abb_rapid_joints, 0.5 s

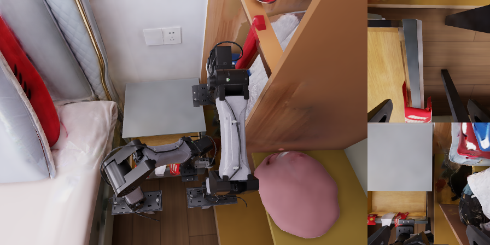R joints -2 81 110 -92 -1 -2, 280 -164 334, 45 1 -89, 1 -100 -1, 92. L joints -62 96 51 -46 3 27, 121 -70 9, -4 0 -100, -100 -2 4, 91. Camera -111 -44 903, 47 -2 -88, -8 -100 -2
T_ROB_R: MoveAbsJ [-2.1,81.3,110.4,-91.6,-0.9,-2.2], vmax, fine, tool0;
T_ROB_R: g_MoveTo 92.0;
T_ROB_L: MoveAbsJ [-61.7,95.5,51.5,-46.0,3.1,27.4], vmax, fine, tool0;
T_ROB_L: g_MoveTo 90.7;

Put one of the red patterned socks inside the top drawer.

T_ROB_L: MoveAbsJ [-54.0,90.1,47.0,-47.3,1.6,36.7], vmax, fine, tool0;
T_ROB_L: g_MoveTo 91.8;
